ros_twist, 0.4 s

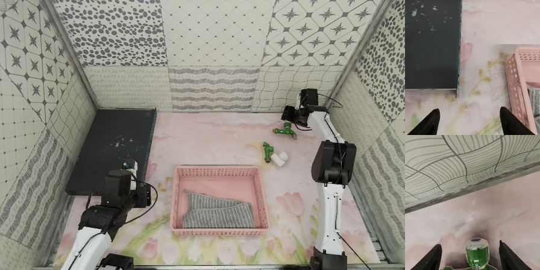R 649 -366 69, 63 0 -78, -25 -95 -20, 67. L 249 274 147, 68 -7 -73, -1 -100 8, 69. Camera -117 65 886, 63 -1 -78, -1 -100 1

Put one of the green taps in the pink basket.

right_twist: {linear: {x: -0.002, y: 0.002, z: -0.015}, angular: {x: 0.00, y: -0.01, z: 0.03}}
right_gripper: {position: 0.067}
left_twist: {linear: {x: 0.000, y: 0.000, z: 0.001}, angular: {x: 0.00, y: 0.00, z: 0.00}}
left_gripper: {position: 0.071}
